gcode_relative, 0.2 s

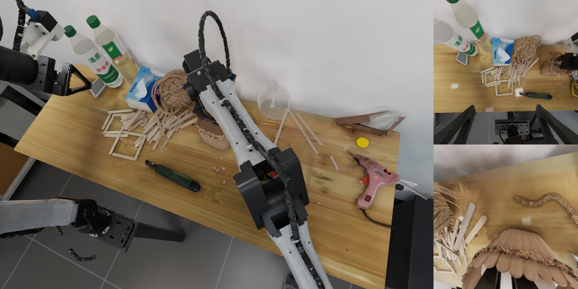R 387 84 56, 17 17 -97, -8 -98 -19, 14. L 276 352 292, 44 -2 -90, 0 -100 1, 93. Camera 91 -140 651, 33 29 -90, 35 -92 -17

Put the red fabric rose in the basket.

T1 G91 G1 X-0.4 Y0.2 Z0.1 A0.0 B0.0 C0.0 S10.0
